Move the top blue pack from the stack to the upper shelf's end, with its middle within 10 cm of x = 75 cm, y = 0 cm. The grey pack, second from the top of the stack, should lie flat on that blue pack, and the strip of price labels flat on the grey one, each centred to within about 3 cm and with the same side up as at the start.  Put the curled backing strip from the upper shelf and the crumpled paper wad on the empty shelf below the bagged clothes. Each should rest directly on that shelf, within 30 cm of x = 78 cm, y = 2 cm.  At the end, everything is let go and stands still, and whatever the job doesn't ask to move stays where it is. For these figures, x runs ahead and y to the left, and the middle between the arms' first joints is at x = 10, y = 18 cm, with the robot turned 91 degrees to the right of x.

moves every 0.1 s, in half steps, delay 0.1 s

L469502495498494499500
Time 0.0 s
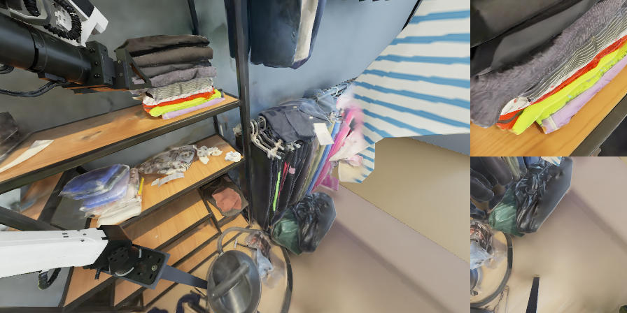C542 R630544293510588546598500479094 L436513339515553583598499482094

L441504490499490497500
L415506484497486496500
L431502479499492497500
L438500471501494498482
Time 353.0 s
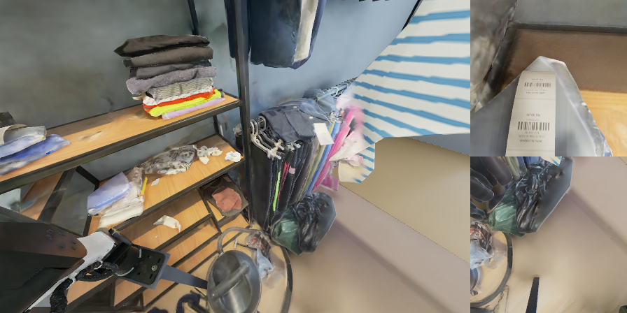C542 R630544293510588546598500479094 L366517311444547569577499563059

L500494500
hold
hold
hold
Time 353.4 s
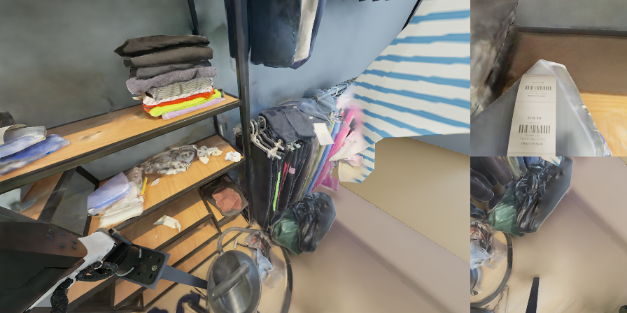C542 R630544293510588546598500479094 L366516311444546569577499563059

L529500514500510500500
L556504526499520497500
L568506529497524496500
L567514522496522494500
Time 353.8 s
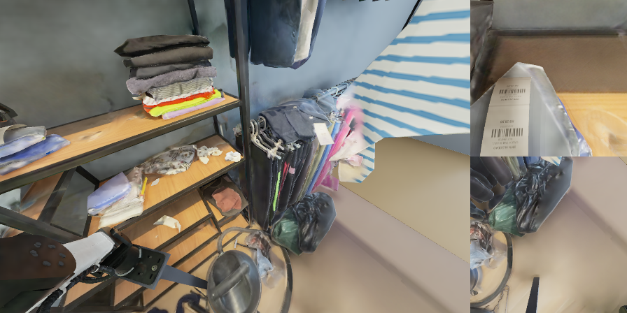C542 R630544293510588546598500479094 L370516314449545573582499557059

L567520513495518491500
L558526512492516489500
L561538506490518489500
L561548502488518488500
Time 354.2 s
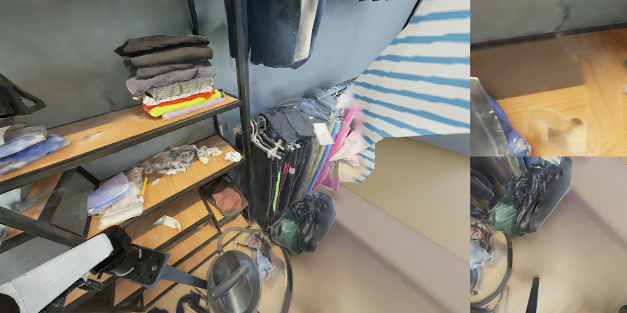C542 R630544293510588546598500479094 L386514320467543584593499536059

L556550498488516488500
L558552494488518488495
L559556492487518490495
L553556491489518490495
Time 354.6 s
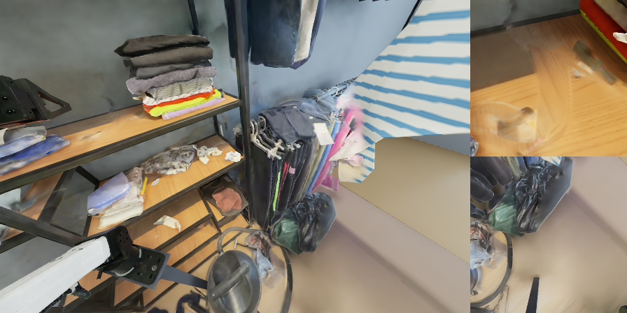C542 R630544293510588546598500479094 L398518322485544588598496519056

L551556491490518493495
L546558491494516495495
L547552493495518496495
L542552495498516495495
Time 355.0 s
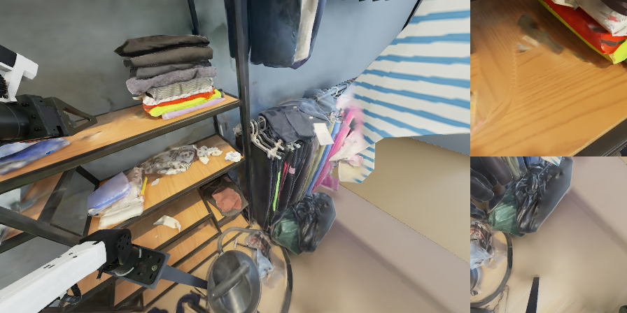C542 R630544293510588546598500479094 L411527320504548588600494499049

L538552498503514495495
L542554500503516495495
L542560500504516497495
L535562505504510497495
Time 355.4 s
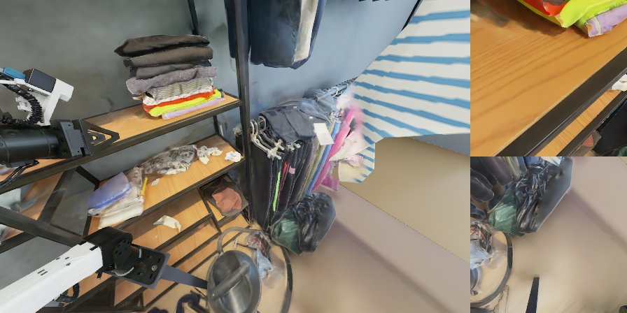C542 R630544293510588546598500479094 L420536318520549585598491482042

L534570507504510497495
L518546508504502497495
L511548510503496499495
L514554509502494501495
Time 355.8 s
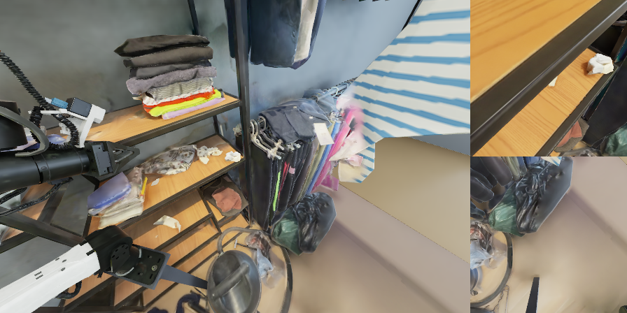C542 R630544293510588546598500479094 L427547318529549582595491471034

L518576504498494504495
L506564505496490503495
L492562507498482504495
L484566506497478505495
